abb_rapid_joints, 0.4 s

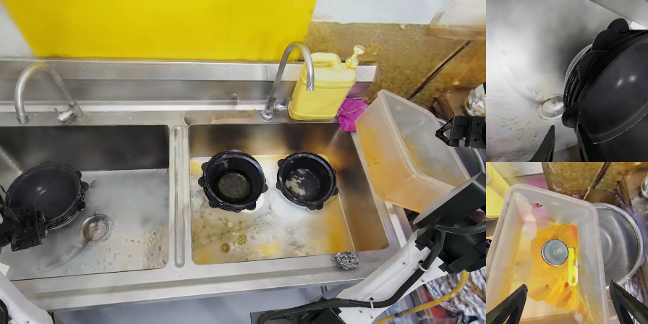R joints -55 125 132 -72 -25 -41, 350 -600 485, 58 -7 -81, -13 -99 -1, 91. L joints 34 129 52 4 13 -69, 327 404 133, 36 -2 -93, 91 20 35, 24. Camera -17 -1 1000, 51 -16 -84, -11 -99 12
T_ROB_R: MoveAbsJ [-54.9,125.1,132.1,-71.7,-25.1,-41.2], vmax, fine, tool0;
T_ROB_R: g_MoveTo 90.9;
T_ROB_L: MoveAbsJ [34.0,129.4,51.7,4.4,13.2,-69.3], vmax, fine, tool0;
T_ROB_L: g_MoveTo 23.6;

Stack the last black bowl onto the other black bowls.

T_ROB_R: g_MoveTo 91.8;
T_ROB_L: MoveAbsJ [34.3,111.3,51.5,-14.8,9.9,-65.2], vmax, fine, tool0;
T_ROB_L: g_MoveTo 32.1;
